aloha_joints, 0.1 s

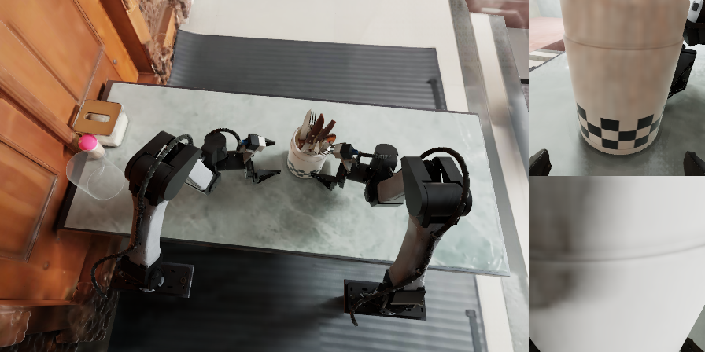R joints 5 125 41 59 -66 -22, 369 -124 42, 28 94 -17, 96 -29 -2, 93. L joints -23 129 46 71 54 8, 361 13 61, 23 -97 -12, -97 -23 2, 93. Camera -33 17 897, 37 2 -93, 9 -100 1
[-0.393, 2.251, 0.809, 1.238, 0.935, 0.144, 1.00, 0.084, 2.183, 0.713, 1.026, -1.160, -0.386, 1.00]

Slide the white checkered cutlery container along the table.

[-0.393, 2.251, 0.809, 1.238, 0.935, 0.144, 1.00, 0.104, 2.168, 0.703, 1.052, -1.162, -0.361, 1.00]
